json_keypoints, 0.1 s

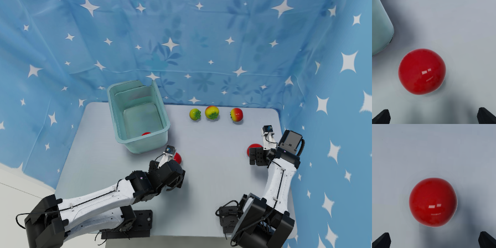R 219 -323 97, 50 -1 -86, 0 -100 1, 92. L 178 52 87, 59 -23 -77, -36 -93 1, 91. Camera -121 -13 915, 52 0 -85, -4 -100 -2
{"right": {"points": [159.0, -322.5, 200.7, 219.5, -267.2, 96.6, 219.1, -379.6, 97.4]}, "left": {"points": [106.3, 80.4, 179.5, 157.7, 0.2, 87.6, 197.4, 104.3, 86.6]}}

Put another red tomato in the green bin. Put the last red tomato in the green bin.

{"right": {"points": [159.2, -322.3, 200.9, 219.5, -266.9, 96.6, 219.2, -379.6, 97.5]}, "left": {"points": [107.3, 80.8, 178.8, 159.6, 0.4, 87.3, 199.1, 105.7, 86.6]}}
